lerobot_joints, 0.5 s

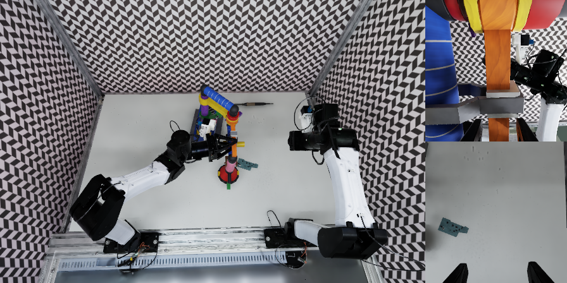R joints -4 73 79 -68 -3 -4, 298 -318 245, 47 1 -88, 1 -100 0, 60. L joints -41 91 51 40 39 -87, 274 -74 275, 17 -99 1, -4 0 100, 35. Camera -92 19 943, 49 -3 -87, -3 -100 2
{"right_j1.pos": -4.5, "right_j2.pos": 73.0, "right_j3.pos": 79.2, "right_j4.pos": -67.6, "right_j5.pos": -3.0, "right_j6.pos": -4.2, "right_grip.pos": 63, "left_j1.pos": -40.6, "left_j2.pos": 90.8, "left_j3.pos": 51.0, "left_j4.pos": 40.5, "left_j5.pos": 39.3, "left_j6.pos": -87.4, "left_grip.pos": 37}

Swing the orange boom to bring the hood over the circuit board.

{"right_j1.pos": -4.5, "right_j2.pos": 73.0, "right_j3.pos": 79.2, "right_j4.pos": -67.6, "right_j5.pos": -3.0, "right_j6.pos": -4.2, "right_grip.pos": 63, "left_j1.pos": -40.6, "left_j2.pos": 90.9, "left_j3.pos": 51.0, "left_j4.pos": 40.4, "left_j5.pos": 39.7, "left_j6.pos": -87.6, "left_grip.pos": 27}
